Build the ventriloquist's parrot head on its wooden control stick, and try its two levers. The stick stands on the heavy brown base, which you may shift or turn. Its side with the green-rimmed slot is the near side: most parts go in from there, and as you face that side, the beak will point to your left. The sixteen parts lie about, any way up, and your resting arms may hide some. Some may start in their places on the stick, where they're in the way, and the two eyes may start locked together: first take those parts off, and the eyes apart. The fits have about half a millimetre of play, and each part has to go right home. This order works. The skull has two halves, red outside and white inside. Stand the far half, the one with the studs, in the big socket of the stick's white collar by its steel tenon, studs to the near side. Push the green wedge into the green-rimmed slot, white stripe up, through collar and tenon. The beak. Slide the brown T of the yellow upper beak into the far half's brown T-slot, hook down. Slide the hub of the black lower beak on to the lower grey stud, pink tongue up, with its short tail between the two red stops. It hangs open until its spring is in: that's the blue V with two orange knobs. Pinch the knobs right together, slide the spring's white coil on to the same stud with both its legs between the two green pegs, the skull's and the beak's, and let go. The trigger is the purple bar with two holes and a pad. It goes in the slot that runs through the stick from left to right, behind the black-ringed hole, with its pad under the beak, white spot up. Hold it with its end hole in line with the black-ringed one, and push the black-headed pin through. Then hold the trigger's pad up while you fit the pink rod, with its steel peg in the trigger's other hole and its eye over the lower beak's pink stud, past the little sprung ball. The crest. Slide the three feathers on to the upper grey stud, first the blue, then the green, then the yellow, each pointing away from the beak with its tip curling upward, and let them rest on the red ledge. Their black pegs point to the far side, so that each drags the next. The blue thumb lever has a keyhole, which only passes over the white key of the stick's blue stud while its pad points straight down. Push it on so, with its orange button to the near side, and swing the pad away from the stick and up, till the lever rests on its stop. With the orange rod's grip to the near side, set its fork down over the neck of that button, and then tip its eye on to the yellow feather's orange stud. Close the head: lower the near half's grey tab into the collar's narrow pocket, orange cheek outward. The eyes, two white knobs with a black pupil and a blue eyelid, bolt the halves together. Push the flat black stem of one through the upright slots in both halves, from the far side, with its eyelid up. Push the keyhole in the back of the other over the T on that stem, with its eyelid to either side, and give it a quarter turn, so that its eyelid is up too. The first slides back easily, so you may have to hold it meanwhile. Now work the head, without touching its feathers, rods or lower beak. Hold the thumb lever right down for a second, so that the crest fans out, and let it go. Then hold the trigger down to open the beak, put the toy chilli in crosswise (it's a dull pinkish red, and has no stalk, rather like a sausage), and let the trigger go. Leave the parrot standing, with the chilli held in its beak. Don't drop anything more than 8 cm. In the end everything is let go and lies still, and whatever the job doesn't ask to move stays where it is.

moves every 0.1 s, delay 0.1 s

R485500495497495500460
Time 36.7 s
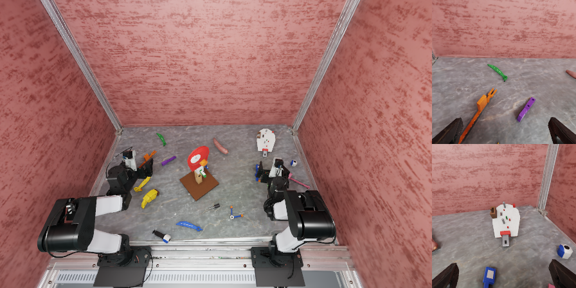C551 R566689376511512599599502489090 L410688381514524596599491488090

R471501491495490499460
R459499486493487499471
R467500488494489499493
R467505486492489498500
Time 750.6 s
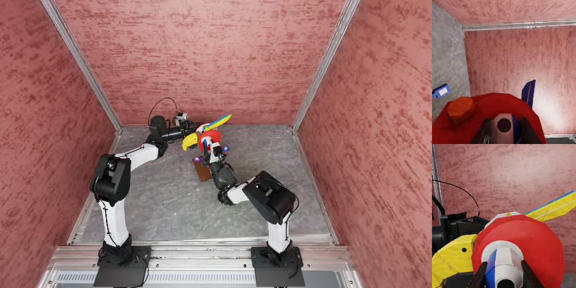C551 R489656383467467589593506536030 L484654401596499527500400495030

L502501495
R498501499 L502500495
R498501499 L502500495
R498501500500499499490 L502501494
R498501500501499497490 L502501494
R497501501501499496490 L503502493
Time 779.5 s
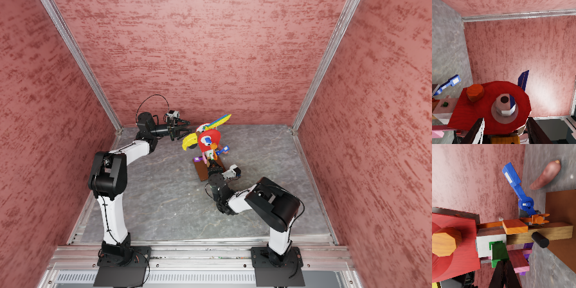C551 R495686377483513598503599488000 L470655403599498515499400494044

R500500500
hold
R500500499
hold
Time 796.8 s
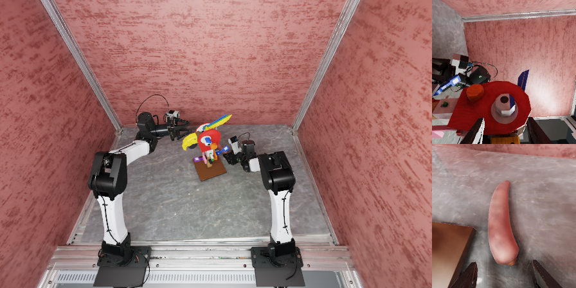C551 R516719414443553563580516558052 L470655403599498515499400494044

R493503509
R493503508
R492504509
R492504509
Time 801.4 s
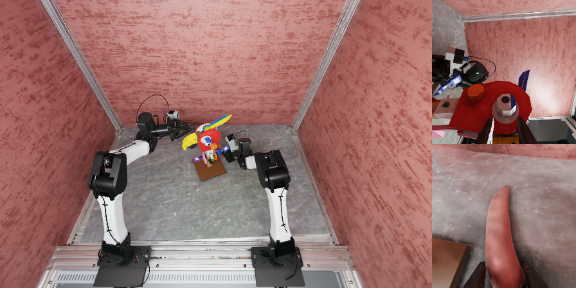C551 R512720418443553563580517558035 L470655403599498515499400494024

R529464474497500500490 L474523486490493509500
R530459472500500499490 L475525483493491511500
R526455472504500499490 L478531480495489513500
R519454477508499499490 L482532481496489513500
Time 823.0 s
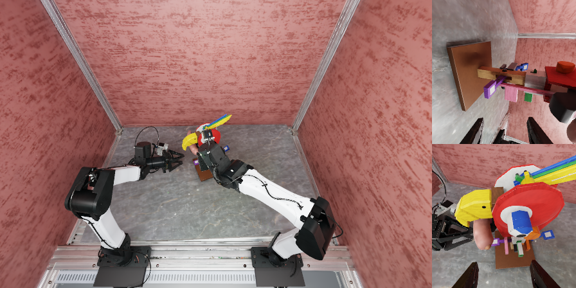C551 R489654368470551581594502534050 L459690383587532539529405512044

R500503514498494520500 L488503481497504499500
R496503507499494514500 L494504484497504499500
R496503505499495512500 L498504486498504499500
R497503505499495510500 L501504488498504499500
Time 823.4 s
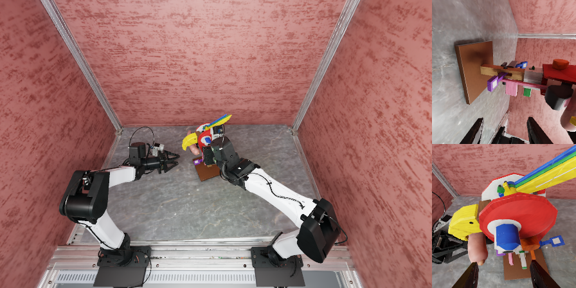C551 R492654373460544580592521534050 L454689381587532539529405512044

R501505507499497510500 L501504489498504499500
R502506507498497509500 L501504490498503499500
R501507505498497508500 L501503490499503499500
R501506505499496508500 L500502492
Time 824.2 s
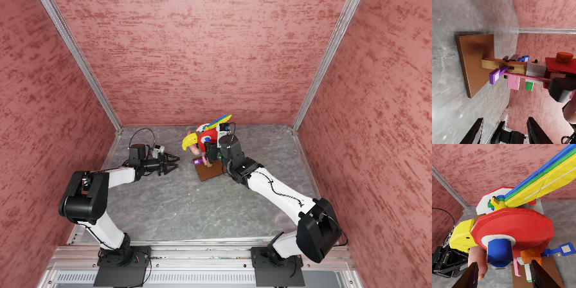C551 R493653378453537580587535534050 L454690378588532535529405513044

R499509499498497500500
R499509499
R500509499
R500509499
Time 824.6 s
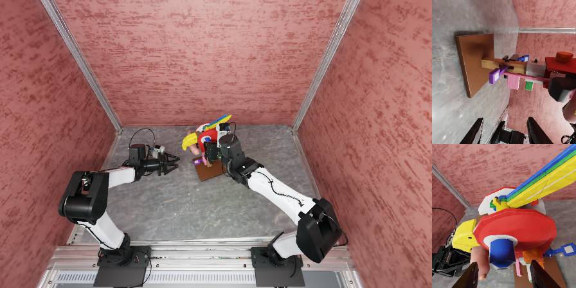C551 R493653378452537580586536535050 L454690378588532535529405513044

R500508499
R499504499
hold
hold
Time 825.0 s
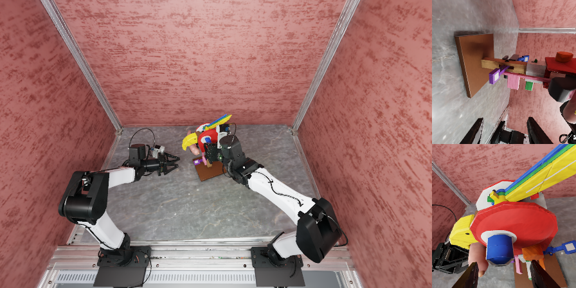C551 R493655377451538578586536536050 L454690378588532535529405513044

hold
R497502503500500501492
R495504506500500501492
R493505508499500502495
R492508510
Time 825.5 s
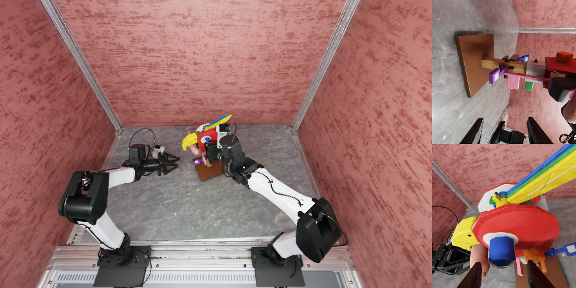C551 R493654378450537578586537537043 L454690378588532535529405513044

R493506509
R493502509499500502500
R493498510
R492496510500500503500
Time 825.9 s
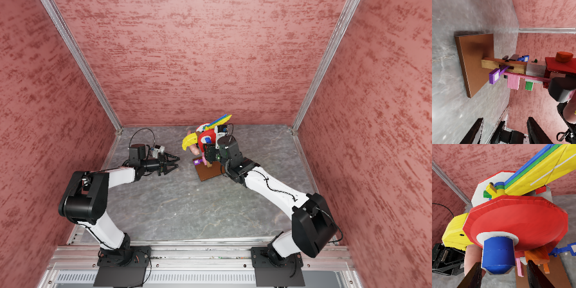C551 R491658379450539577585537536043 L454690378588532535529405513044

R494494509
R495492507
R497491505
R497492505
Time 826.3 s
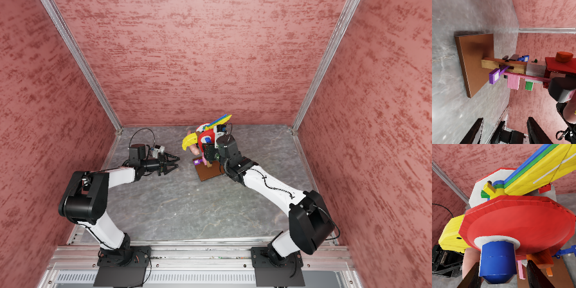C551 R490659381450540577585538536043 L454690378588532535529405513044

R497492505
R497492505
R497494504
R499498502
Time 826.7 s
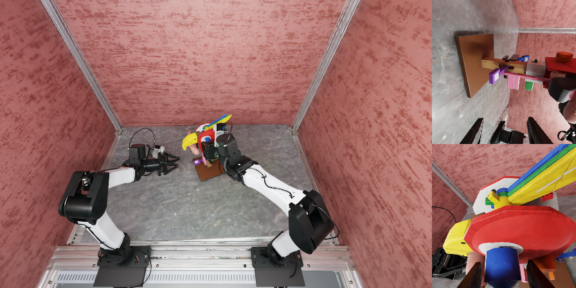C551 R489657381449538577585539536043 L454690378588532535529405513044

hold
hold
R500501500500500500481
R500500500500500500482
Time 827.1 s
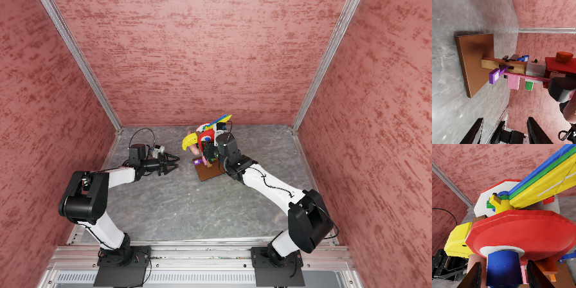C551 R489657382449538577584540536043 L454690378588532535529405513044

R500500500500500500490
R500500500500500500495
R500500500500500500495
R500500500500500500495
R500500500500500500505
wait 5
R499500499502500495500
R498500499504500491500
R498501498507500485500
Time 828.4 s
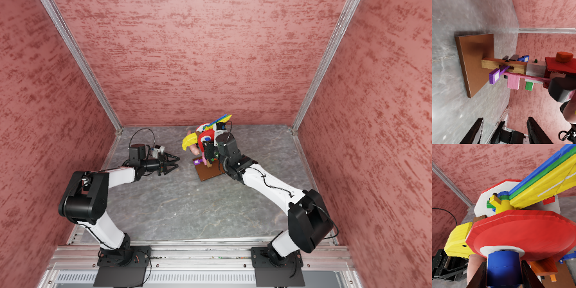C551 R489657382449538577585539536030 L454690378588532535529405513044

R501501500509501480500
R501501500510502477500
R501501500510501477500
R501501500509501479500
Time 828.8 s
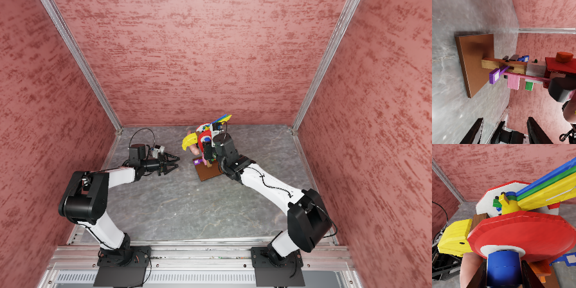C551 R489657382455540580589523538030 L454690378588532535529405513044

R501501500508501481500
R500501500506501485500
R500500500505500488500
R500500500503500491500
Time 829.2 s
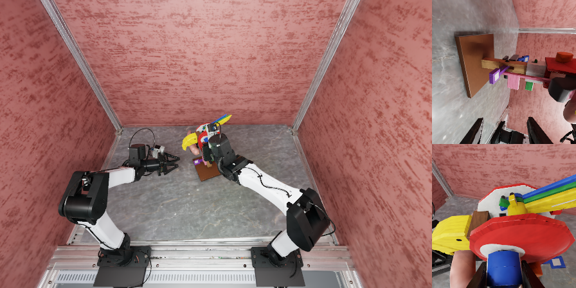C551 R489657382461541583592508539030 L454690378588532535529405513044

R499500499503500494500
R499500499502500495500
R499500499502501496500
R499500499502501497500
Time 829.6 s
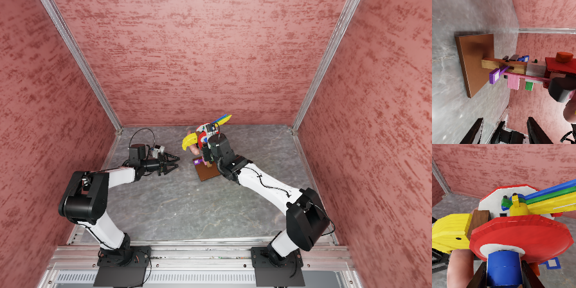C551 R490657382463541583592503540030 L454690378588532535529405513044

hold
hold
hold
hold
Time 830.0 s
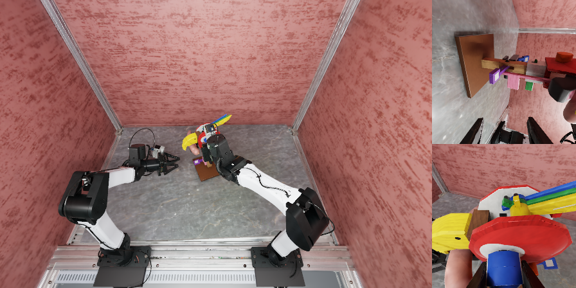C551 R490657382465541584592499539030 L454690378588532535529405513044

hold
hold
R500501500499499502500
R500501500498499503500
R500501500498499502500
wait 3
R501501500499499502516
R500501500499499502516
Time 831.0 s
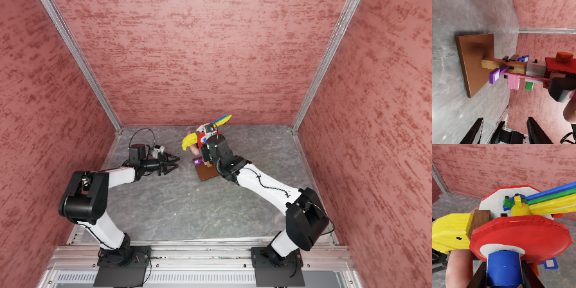C551 R489657382464541584592500539032 L454690378588532535529405513044

R500501500499499501511
R502501501
R503500501
R503500501
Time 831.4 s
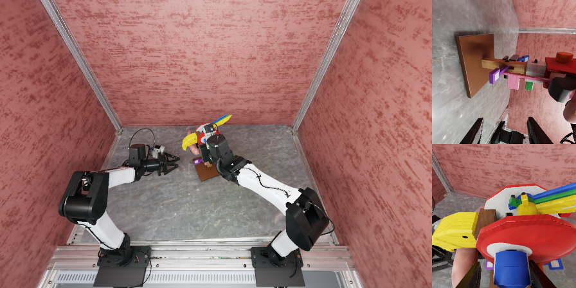C551 R488657382462541583591502541045 L454690378588532535529405513044

R502500500
hold
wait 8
R503500500500501500511
R505500500500501500511
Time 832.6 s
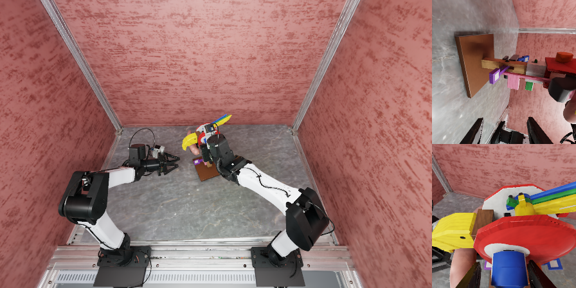C551 R489657382462541583591502541047 L454690378588532535529405513044

R508497493500500500507
R510493485
R512490478
R512488475
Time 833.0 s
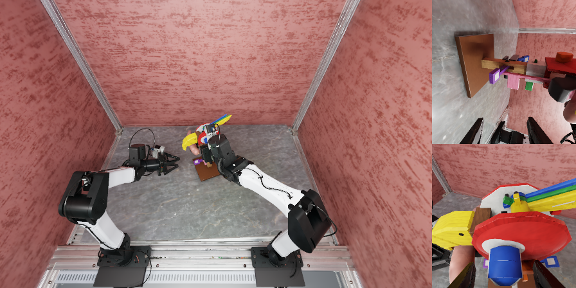C551 R490657381463541583591502540056 L454690378588532535529405513044

R509494482
R506500482
R504504482498500498500
R504504481497499498500
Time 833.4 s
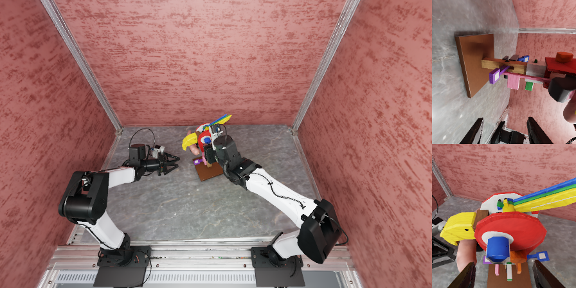C551 R494651376463539584592502539056 L454690378588532535529405513044

R503502485
R503500487
R502502488
R502503487
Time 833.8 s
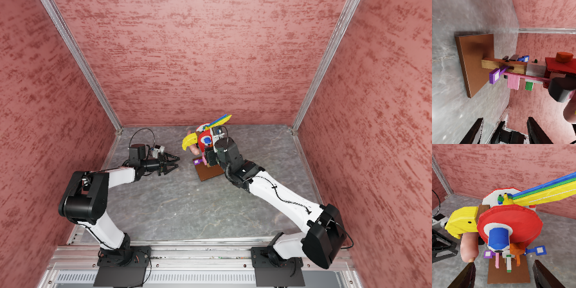C551 R496650373463540584592502539056 L454690378588532535529405513044

R503502486
R503502486
R502502488
R501503490
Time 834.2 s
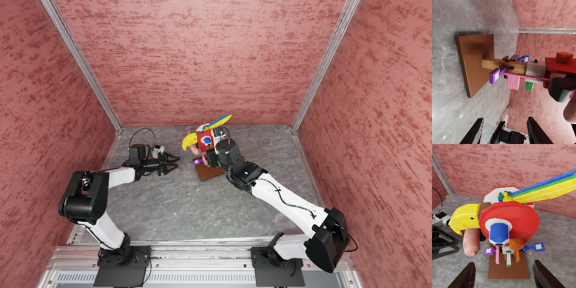C551 R497649370463540584592502539056 L454690378588532535529405513044

R500505493
R499506494
R498506495
R498505495
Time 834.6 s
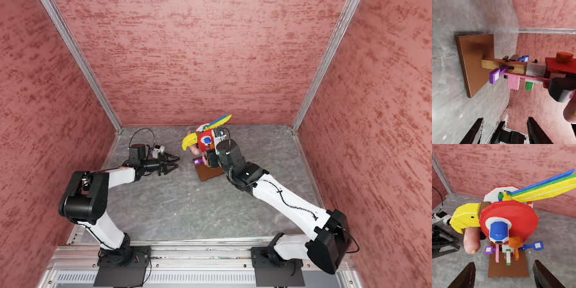C551 R497649369463541584592502539056 L454690378588532535529405513044

R498505495
R499504495
R500502497
hold
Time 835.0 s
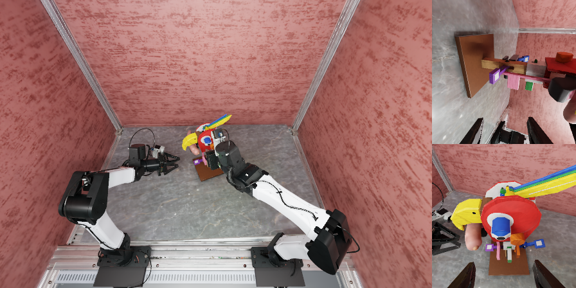C551 R497650368463542583592502540056 L454690378588532535529405513044

hold
hold
hold
R503501502499502505460 L513505504500500499460
R506503505498504511460 L527510508501500499460
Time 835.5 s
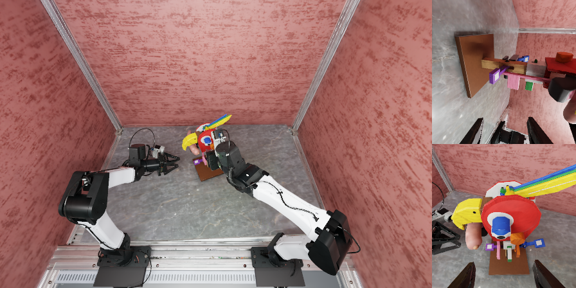C551 R497650368463542583592502540056 L454690378588532535529405513044

R508503508497505515462 L537515512501500499476
R507500510496505520483 L541522515
R507496512496505524495 L539520520500497498500
R504494509498503521500 L528512522502496498500
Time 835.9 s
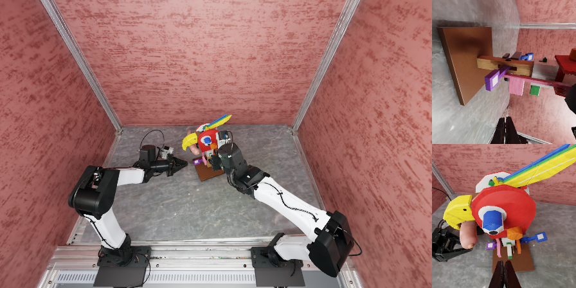C551 R500654369463542583593514534000 L465695379589531532529405513000

R503494509498503523500 L516505518502496498500
R503493510498503526500 L505500513502497499500
R506497513496505528500 L501500510502497500500
R507498514496506529500 L500503507
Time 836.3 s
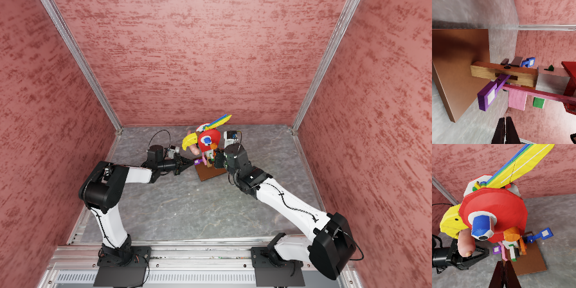C551 R502655371461539583590534527000 L471696382589529534527404512000

R507499515495506529500 L500504506
R507500515495506529500 L501504505
R507502517495506529500 L501505504
R506505518495506529500 L501504503
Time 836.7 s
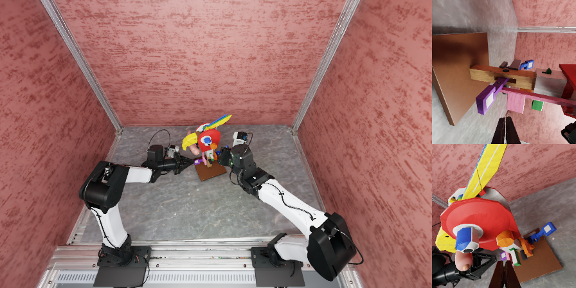C551 R506658374459535585581557515000 L471696383589529536527404511000

R504509519495506528500 L500503501
R504512521494506528500
R504514521494506528500
R504513522495507528500
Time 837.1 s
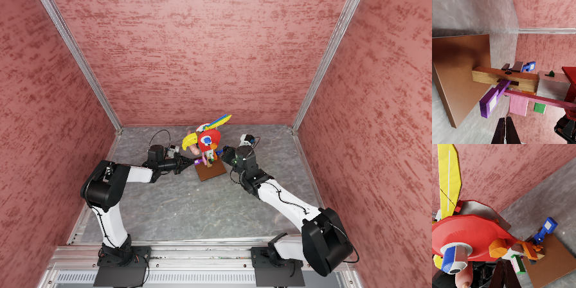C551 R509663379459531586565576503000 L471697384588530536527404511000

R504514522495507527500
R504514523495506527500
R505516524495506527500
R505518524494507527500
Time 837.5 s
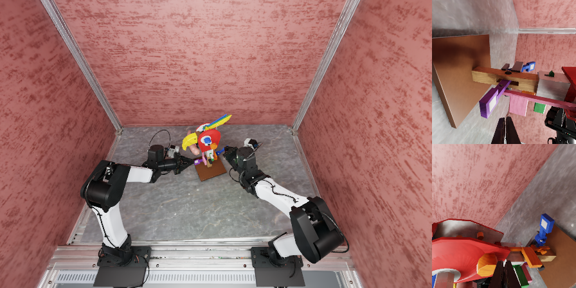C551 R511669385460528587544589491000 L471697384588530536527404511000

R504521522493506524500
R503521519493505520500
R503519516494504515500
R502514512496503511500
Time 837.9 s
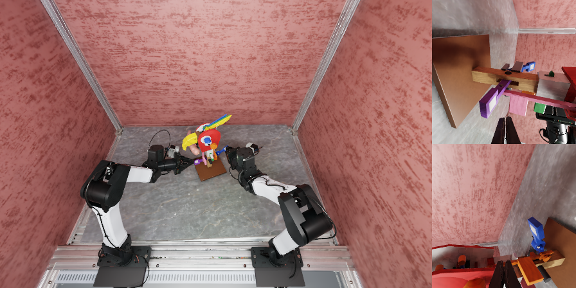C551 R513677390462528588524595480000 L471697384588530536527404511000

R500512512498502508500
R500510512499501506500
R500510513499501504500
R500509512499500503500
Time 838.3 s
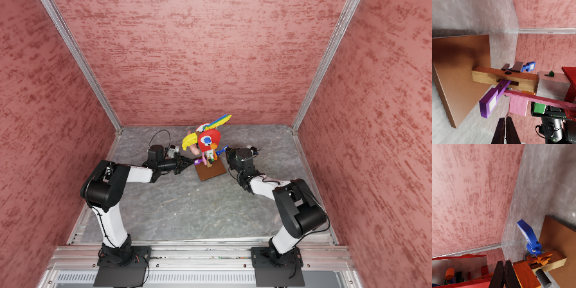C551 R512681392463529588516595475000 L471697384588530536527404511000

R500505513500500503500
R500503514500500503500
R499502515501500503500
R498500514501500503500
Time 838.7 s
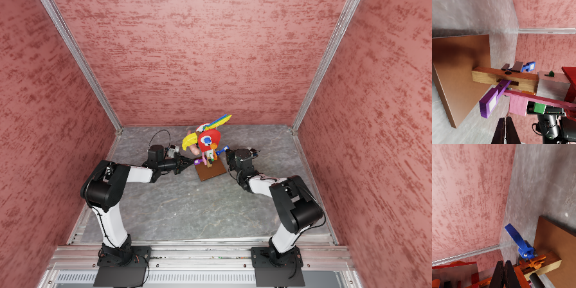C551 R513685393463532587514595471000 L471697384588530536527404511000

R499498512502500503500
R499496510502499502500
R500495510503499502500
R500495509
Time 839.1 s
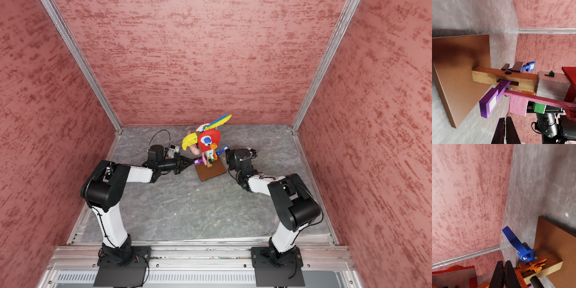C551 R512686394463533587512595470000 L471697384588530536527404511000

R500496509
R499497507
R499497504
R499498502
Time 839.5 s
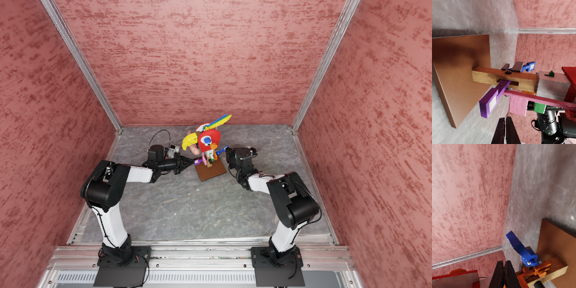C551 R512686396463531588511595471000 L471697384588530536527404511000

hold
hold
hold
hold
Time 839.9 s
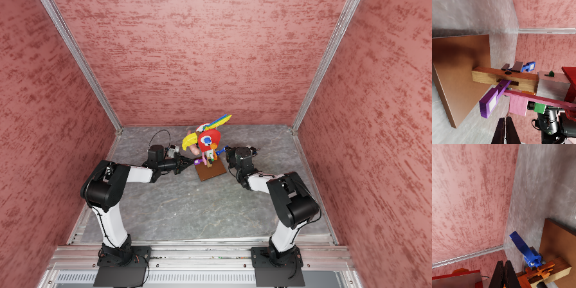C551 R512685396462530588510596472000 L471697384588530536527404511000

R496505506
R491509511
R493513513
R497515511
R502514508
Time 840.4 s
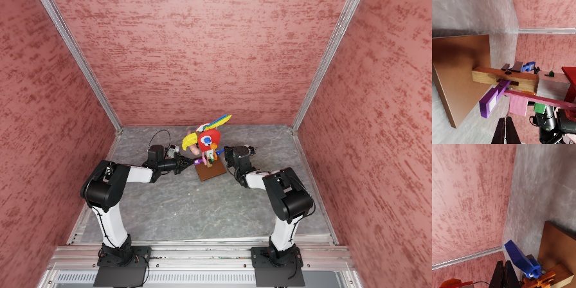C551 R511689400462531587511595471000 L471697384588530536527404511000

R504513506
R506514505
R507517503
R506520501
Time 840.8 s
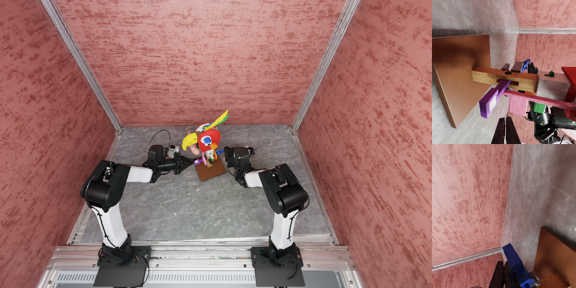C551 R511692402462530588511595472000 L471697384588530536527404511000

R505522499
R502523496
R500523494498500498500
R499522492497500498500
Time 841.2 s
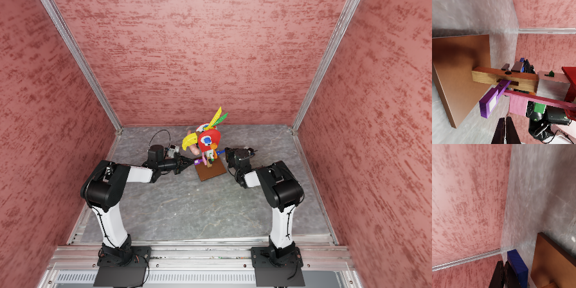C551 R512696404462528588510596474000 L471697384588530536527404511000

R499520492497500498500
R500521491497500498500
R500522491496500498500
R500524491496500497500
